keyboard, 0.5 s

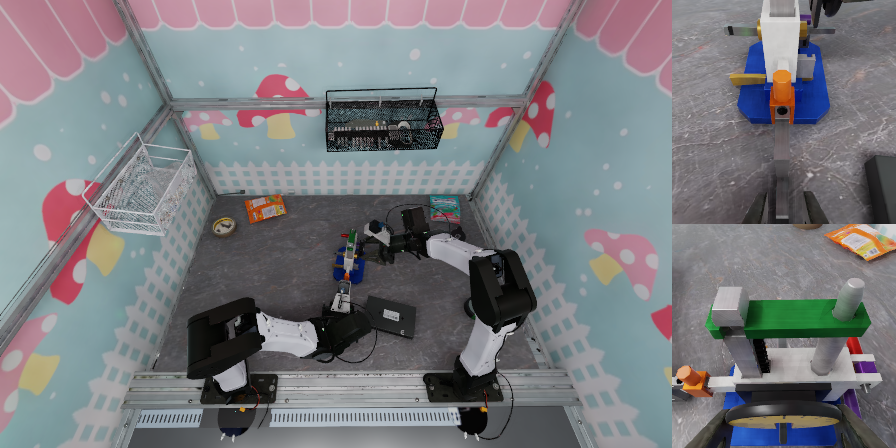R 100 755 505, -86 49 15, 17 -1 99, 63. L 25 815 353, 16 50 85, 98 0 -18, 22. Camera 876, 0 78 63, 100 0 0

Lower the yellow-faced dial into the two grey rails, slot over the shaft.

R> a1 f11 x13 L> x1
